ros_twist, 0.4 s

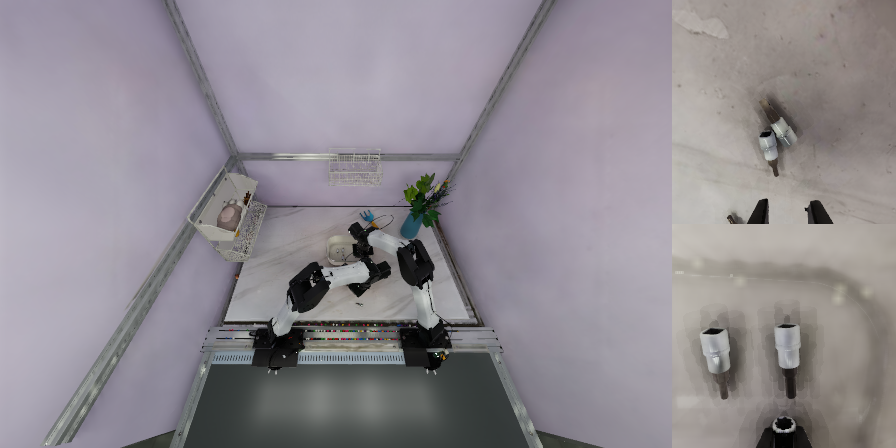R 390 -72 19, 18 -2 -98, 4 -100 3, 10. L 199 -34 46, 15 11 -98, 69 -73 2, 22. Camera -127 70 919, 63 0 -77, 0 -100 0

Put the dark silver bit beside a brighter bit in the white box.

right_twist: {linear: {x: 0.000, y: 0.001, z: -0.001}, angular: {x: 0.00, y: 0.00, z: 0.00}}
right_gripper: {position: 0.000}
left_twist: {linear: {x: 0.000, y: 0.000, z: -0.002}, angular: {x: 0.01, y: 0.00, z: 0.00}}
left_gripper: {position: 0.024}
